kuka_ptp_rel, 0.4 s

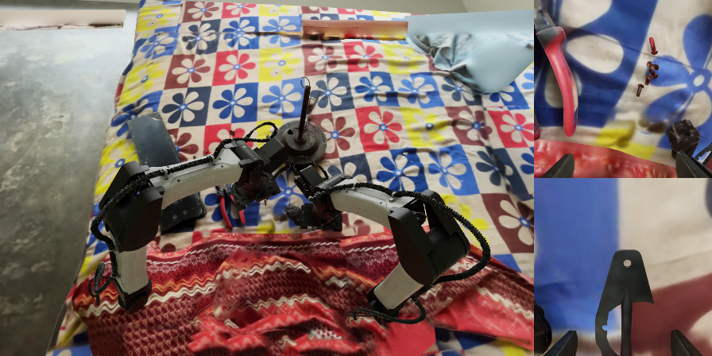R joints 35 94 52 -45 7 39, 235 -167 16, 11 -7 -99, -7 -100 6, 69. L joints -49 109 86 -56 -5 -74, 276 19 93, 18 -9 -98, 42 -89 16, 75. Camera -145 -6 864, 54 0 -84, 4 -100 2

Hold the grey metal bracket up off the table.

R: PTP_REL {A1 0.03, A2 0.81, A3 -1.48, A4 0.10, A5 -0.11, A6 0.06}
R: GRIP(28.4)
L: GRIP(74.5)
